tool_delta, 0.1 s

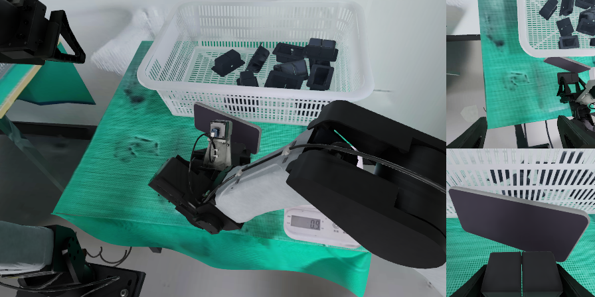R -38 533 390, 21 36 91, 98 -1 -22, 66. L -281 277 405, 23 88 41, 96 -14 -24, 78. Camera 565, -7 79 60, 100 9 0

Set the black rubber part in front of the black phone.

R503504511502497498487 L500500500500500500499
